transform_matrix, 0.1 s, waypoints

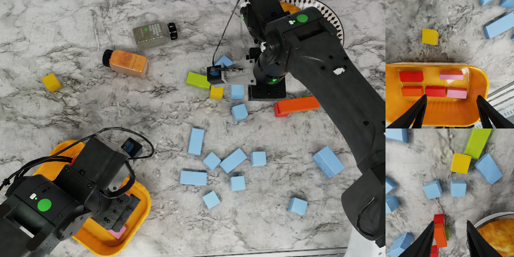R 407 -156 92, 7 3 -100, 100 -4 7, 47. L 197 149 107, 12 -10 -99, -61 -79 1, 76. Camera 152 -3 749, 25 -1 -97, -6 -100 0
right matrix: 0.034 0.997 0.070 0.407 0.999 -0.036 0.025 -0.156 0.028 0.069 -0.997 0.092; gripper: 0.047
left matrix: 0.785 -0.607 0.125 0.197 -0.598 -0.795 -0.102 0.149 0.161 0.005 -0.987 0.107; gripper: 0.076

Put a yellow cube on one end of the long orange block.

right matrix: 0.159 0.985 0.068 0.420 0.987 -0.161 0.029 -0.105 0.039 0.062 -0.997 0.078; gripper: 0.048
left matrix: 0.781 -0.612 0.123 0.197 -0.603 -0.791 -0.101 0.150 0.159 0.004 -0.987 0.107; gripper: 0.077
